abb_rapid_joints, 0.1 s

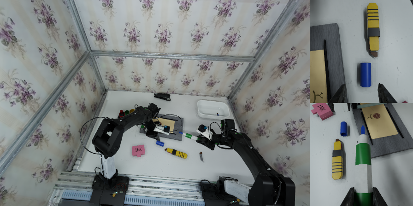R joints -1 70 44 -43 -43 -60, 247 -191 139, 28 67 -69, 93 -37 1, 24. L joints -30 106 76 -53 33 74, 269 47 97, -17 -52 -83, -96 28 3, 46. Camera -127 58 889, 65 4 -76, 7 -100 1
T_ROB_R: MoveAbsJ [-1.0,70.1,44.4,-43.3,-42.5,-60.0], vmax, fine, tool0;
T_ROB_R: g_MoveTo 23.9;
T_ROB_L: MoveAbsJ [-30.0,106.1,76.2,-52.6,32.6,73.5], vmax, fine, tool0;
T_ROB_L: g_MoveTo 46.0;

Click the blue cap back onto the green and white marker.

T_ROB_R: MoveAbsJ [-1.2,70.4,45.1,-44.9,-44.5,-61.1], vmax, fine, tool0;
T_ROB_R: g_MoveTo 13.5;
T_ROB_L: MoveAbsJ [-27.8,106.2,70.3,-46.0,37.4,76.6], vmax, fine, tool0;
T_ROB_L: g_MoveTo 45.9;
